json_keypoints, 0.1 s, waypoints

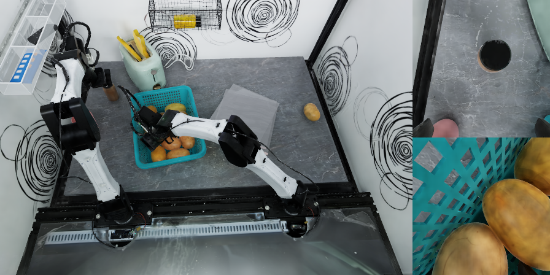R 297 211 35, 29 36 -89, 73 -68 -3, 69. L 479 422 168, 41 8 -91, 20 -98 0, 91. Camera -198 27 901, 49 -3 -87, -5 -100 1
{"right": {"points": [261.7, 167.7, 141.5, 264.3, 241.3, 36.7, 329.8, 180.4, 33.8]}, "left": {"points": [429.3, 412.3, 276.7, 490.1, 368.0, 167.9, 467.4, 476.9, 167.8]}}

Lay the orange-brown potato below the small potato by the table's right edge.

{"right": {"points": [261.3, 168.2, 142.5, 281.9, 223.4, 36.2, 309.6, 197.6, 35.0]}, "left": {"points": [427.6, 412.2, 275.8, 489.4, 367.8, 167.6, 466.7, 476.7, 167.1]}}
